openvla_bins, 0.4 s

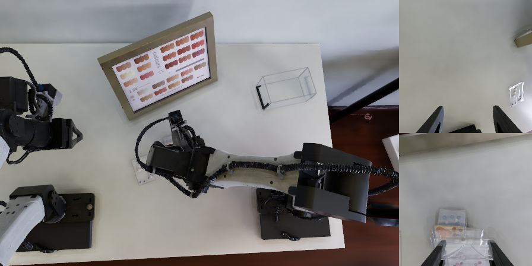R -49 36 845, -20 -25 95, 95 -29 13, 48. L -324 10 779, 24 8 97, 97 -8 -23, 58. Camera 867, 7 -21 -97

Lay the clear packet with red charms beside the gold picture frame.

150 116 117 106 135 132 92 128 128 128 128 128 128 158
